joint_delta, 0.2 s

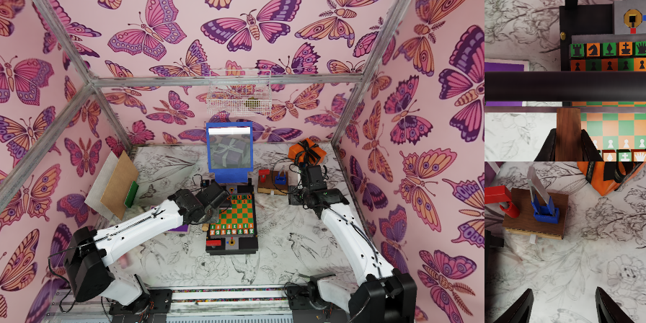R joints 10 70 58 -45 6 7, 316 -267 178, 57 0 -82, 0 -100 0, 60. L joints -50 91 74 -58 -18 -47, 256 80 144, 39 -1 -92, -1 -100 0, 22. Camera -93 -46 888, 63 -1 -78, -2 -100 -1

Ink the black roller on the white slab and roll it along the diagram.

L561403434541488590489
